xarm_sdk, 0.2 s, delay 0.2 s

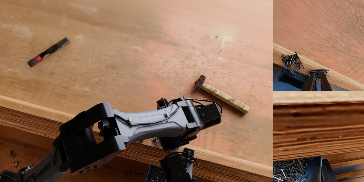R 143 -184 -45, 31 -12 -94, -6 -99 11, 3. L 249 -129 32, 4 -7 -100, 57 -82 8, 12. Camera -2 -3 872, 42 3 -91, 24 -97 8
right.set_servo_cartesian([143.2, -183.8, -44.8, 173.5, -18.1, -1.6])
right.set_gripper_position(25)
left.set_servo_cartesian([248.5, -129.2, 31.8, 175.5, 0.6, 34.9])
left.set_gripper_position(113)

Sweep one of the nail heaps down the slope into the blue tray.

right.set_servo_cartesian([148.6, -199.5, -49.0, 176.2, -17.9, 1.5])
right.set_gripper_position(5)
left.set_servo_cartesian([255.7, -127.4, 15.6, 174.9, -1.4, 35.4])
left.set_gripper_position(103)
